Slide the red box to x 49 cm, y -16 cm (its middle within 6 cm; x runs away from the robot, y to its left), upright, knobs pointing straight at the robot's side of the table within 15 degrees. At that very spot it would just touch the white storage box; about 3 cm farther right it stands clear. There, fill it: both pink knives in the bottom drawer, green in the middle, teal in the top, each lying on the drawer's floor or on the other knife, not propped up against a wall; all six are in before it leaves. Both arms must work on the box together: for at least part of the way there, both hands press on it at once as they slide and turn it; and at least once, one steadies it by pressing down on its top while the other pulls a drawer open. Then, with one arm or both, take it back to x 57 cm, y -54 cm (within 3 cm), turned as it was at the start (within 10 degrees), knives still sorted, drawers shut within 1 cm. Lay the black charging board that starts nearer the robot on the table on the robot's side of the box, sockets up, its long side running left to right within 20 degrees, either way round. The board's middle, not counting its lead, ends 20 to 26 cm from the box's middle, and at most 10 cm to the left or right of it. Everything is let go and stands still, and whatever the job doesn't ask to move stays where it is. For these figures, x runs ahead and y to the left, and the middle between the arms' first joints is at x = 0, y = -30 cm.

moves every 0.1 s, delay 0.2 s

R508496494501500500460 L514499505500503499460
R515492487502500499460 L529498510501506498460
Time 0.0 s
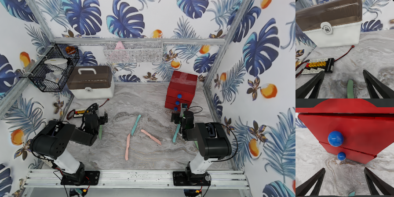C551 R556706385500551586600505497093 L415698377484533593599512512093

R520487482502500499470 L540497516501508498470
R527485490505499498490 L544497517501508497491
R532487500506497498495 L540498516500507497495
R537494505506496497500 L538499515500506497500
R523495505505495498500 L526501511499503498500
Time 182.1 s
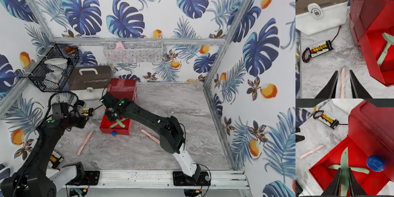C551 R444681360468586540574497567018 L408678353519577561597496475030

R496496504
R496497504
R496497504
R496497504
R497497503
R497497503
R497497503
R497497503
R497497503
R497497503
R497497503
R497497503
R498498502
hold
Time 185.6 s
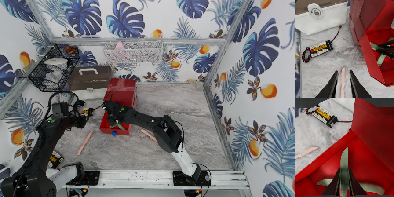C551 R441696364465583543574495567018 L408678353519577561597496475030

R507510500498500498490
R507510500498500498490
R507510500498500498490
R507510500498500498490
R507511500498500498490
R506509500
R503505499
R501503499
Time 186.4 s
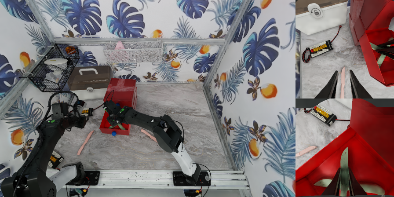C551 R442698364467584543574495567018 L408678353519577561597496475030

R501503498
R501503499
R501503498
R501503498
R501503498
R501503499
R501503499
R501502498
R501502498
R501502498498499500514
R501502498499499500512
R501502498499499500511
R501502499
hold
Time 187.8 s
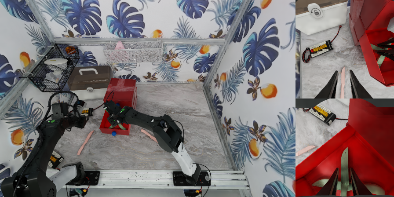C551 R443698364467584543574495567029 L408678353519577561597496475030

hold
R501492499
R501483499
R502464499
R501445499
R503440493500502501500
R508447485500505500500
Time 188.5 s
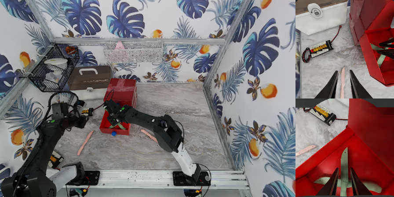C551 R443694364467584543574495568029 L408678353519577561597496475030

R517471470500511498500
R521481459502516500500
R518482458504516502500
R516481460507519505500
R514481467509522507500
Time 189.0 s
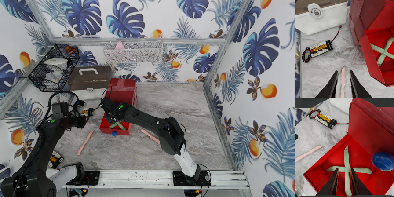C551 R445684357471584545578493563029 L408678353519577561597496475030

R516484473509523507500
R516483471509523508500
R518482469510524508500
R519482472509523508500
R521485470510525507500
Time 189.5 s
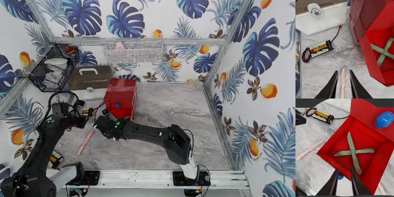C551 R449685342480581556588490547029 L408678353519577561597496475030

R525488469510527506500
R525490477509523505500
R527498482509524504500
R528506488510527503500
R528519501512529502500
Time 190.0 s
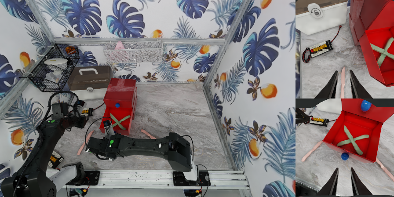C551 R452683328487574566596493526029 L408678353519577561597496475030

R524530511512529501500
R519521516511522502500
R516509528512517502500
R514499538513513503500
R514497537513510501500
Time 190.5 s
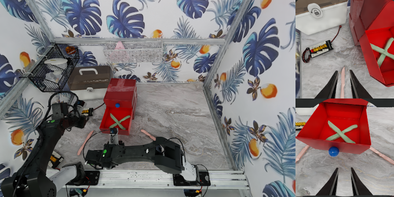C551 R458693328505569572600495498029 L408678353519577561597496475030

R512499540513507499500
R509497541513503497500
R506495539512501496500
R506492543513501496500
R508490549514502497500
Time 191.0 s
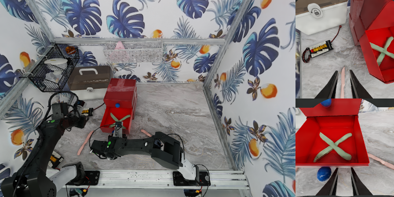C551 R461695342510562578599499488029 L408678353519577561597496475030

R507490546513501497500
R507489546513501496500
R506488547513501496500
R505488542513501497500
R506489543513502497500
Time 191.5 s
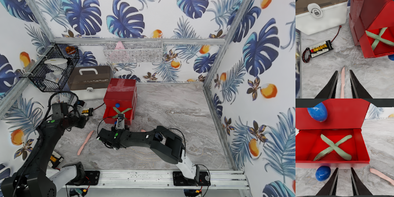C551 R463695359510555583599500488029 L408678353519577561597496475030

R506489544512502497500
R506489543510502497500
R506490541508503498500
R504491532505502499500
R502491525504502499500
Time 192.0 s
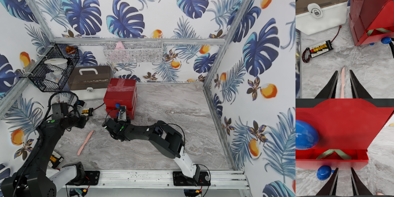C551 R464693373510547588599499489029 L408678353519577561597496475030

R499490516503501500500
R498490512503501501500
R498490501502501502500
R498490493502502503500
R498491487502502503500
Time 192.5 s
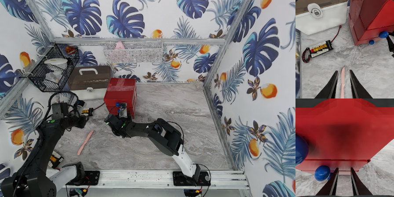C551 R465693380512544589599496489029 L408678353519577561597496475030

R499491484502502503500
R500491482502502502500
R503491482502503501500
R506489485502503501500
R507487488503504501500
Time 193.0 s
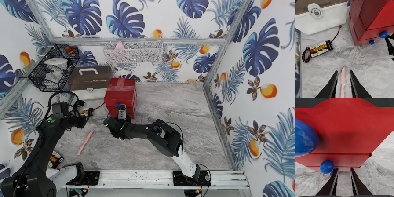C551 R463694377511544589599497490029 L408678353519577561597496475030

R507486488503504501500
R506483488503503501500
R506483489503503501500
R507483492503503502500
R507482494503503502500
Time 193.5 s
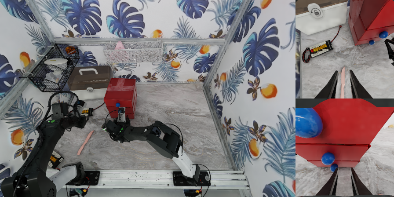C551 R463696373511545589599496489029 L408678353519577561597496475030

R507482496503503502500
R506482496503503502500
R506482496503503502500
R506482496503503502500
R506482496503503501500
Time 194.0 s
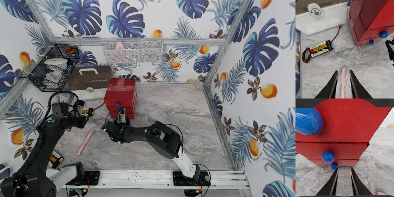C551 R463696372511545589599496489029 L408678353519577561597496475030

R506482496503503501500
R505482496503503501500
R505481497503503502500
R504481497503503502500
R504481497503502502500
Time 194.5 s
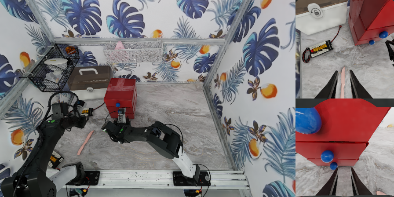C551 R464696372512545588599496489029 L408678353519577561597496475030

R504480497504502502500
R499487491504501502535 L507490509501503499500
R495493485504500503535 L514480518503507498500
R491499480503499503518 L520470527504511497500
R494499483503499502500 L518473524504510498500
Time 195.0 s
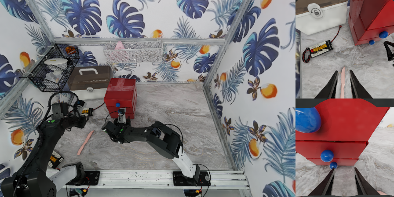C551 R463696371512545589599496489054 L409678354519577561597496475030

R492508490503499502500 L520473523504511498500
R489519495503498501500 L522474522503512498500
R484528497503496501500 L525470527503514497500
R488526496502496499500 L521475521503511497500
R488521497501496499500 L522477521503512497500
